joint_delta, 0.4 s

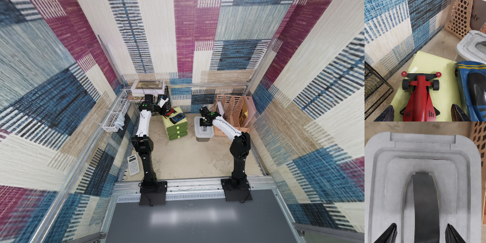R joints 26 115 108 -57 14 26, 457 -130 174, 48 -4 -88, -6 -100 1, 50. L joints 0 124 136 -58 41 34, 537 197 300, 51 -66 -55, -78 -62 2, 62. Camera -118 75 925, 63 0 -78, -3 -100 -2

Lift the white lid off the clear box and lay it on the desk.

R494504500506502506477 L504507515488509507499
